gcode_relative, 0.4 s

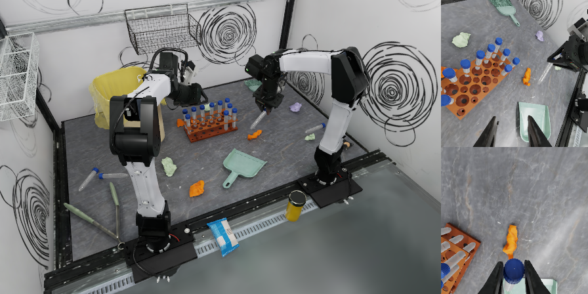R 309 -227 133, 22 -13 -97, -86 -49 -13, 21. L 348 27 226, 26 -73 -63, -70 -60 40, 30. Camera -439 297 792, 66 -29 -69, -40 -92 0

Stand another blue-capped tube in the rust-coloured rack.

T1 G91 G1 X9.0 Y22.9 Z15.0 A-5.0 B-4.3 C2.1 S6.9
T2 G91 G1 X-17.4 Y39.7 Z8.1 A3.2 B6.7 C8.8 S30.4
